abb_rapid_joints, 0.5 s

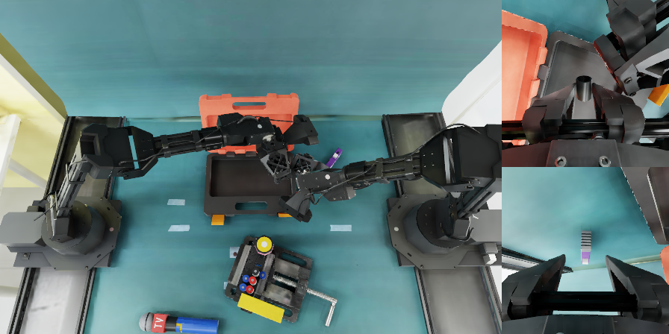R joints -10 14 29 -35 70 -46, 164 -200 61, 50 -37 -79, 58 81 -1, 53. L joints 19 38 -24 -2 66 -2, 173 -66 68, 3 -17 -98, -94 -35 3, 21. Camera -202 -7 873, 42 1 -91, 0 -100 -2
T_ROB_R: MoveAbsJ [-10.4,13.7,29.0,-35.2,70.4,-45.5], vmax, fine, tool0;
T_ROB_R: g_MoveTo 52.6;
T_ROB_L: MoveAbsJ [18.9,37.8,-24.3,-1.7,65.9,-2.2], vmax, fine, tool0;
T_ROB_L: g_MoveTo 20.9;

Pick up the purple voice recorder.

T_ROB_R: MoveAbsJ [-10.5,13.7,29.0,-35.6,70.3,-45.4], vmax, fine, tool0;
T_ROB_R: g_MoveTo 53.4;
T_ROB_L: MoveAbsJ [18.4,41.0,-31.7,-7.4,76.5,-0.4], vmax, fine, tool0;
T_ROB_L: g_MoveTo 0.0;
